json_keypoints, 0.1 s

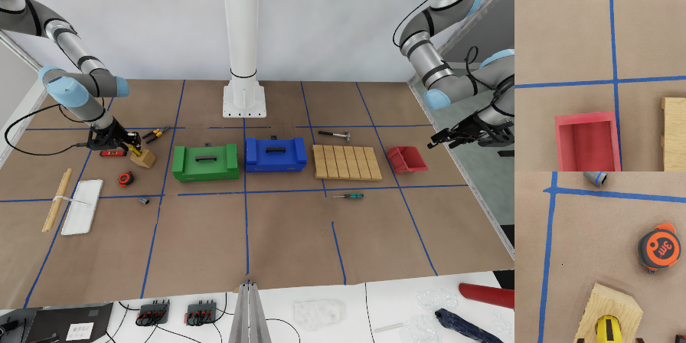R 412 -502 129, 0 0 -100, 7 -100 0, 49. L 510 807 241, 3 4 -100, -6 -100 -4, 88. Camera 856 -3 807, -42 7 -91, 6 100 5
{"right": {"points": [412.4, -502.0, 248.7, 409.3, -467.4, 128.8, 414.4, -535.8, 128.6]}, "left": {"points": [505.6, 802.8, 360.9, 506.5, 753.8, 238.8, 512.8, 861.1, 243.2]}}

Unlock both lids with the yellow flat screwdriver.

{"right": {"points": [412.4, -501.8, 243.3, 409.3, -467.5, 123.4, 414.3, -535.5, 123.2]}}
